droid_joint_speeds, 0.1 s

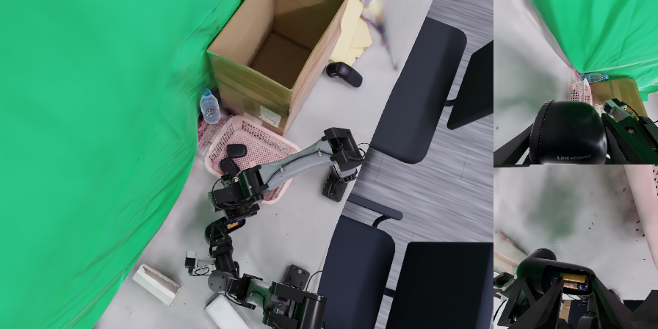R joints 45 106 87 -56 -10 86, 261 82 121, 4 32 -95, -63 -73 -27, 44. L joints 9 85 11 54 51 -62, 306 153 100, 70 -67 -23, 2 -31 95, 76. Camera 171 189 1200, 12 -25 -96, -90 -44 0

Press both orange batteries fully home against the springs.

[-0.02, -0.05, 0.16, -0.21, 0.00, -0.02, 0.52, 0.01, -0.01, 0.00, -0.01, 0.00, 0.01, 0.62]
